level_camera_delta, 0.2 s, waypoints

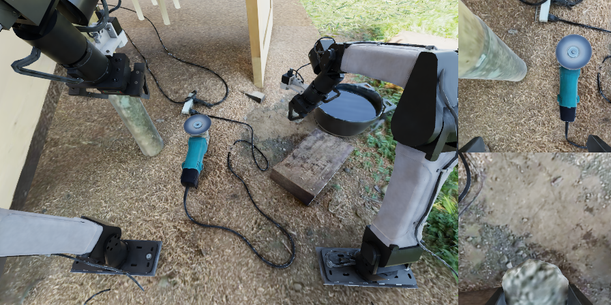R 222 459 518, -23 94 25, 76 1 65, 52. L -236 253 363, 2 88 47, 100 1 -6, 92. Camera 586, -2 79 61, 100 2 0

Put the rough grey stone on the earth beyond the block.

R490524536496507496490 L500500500
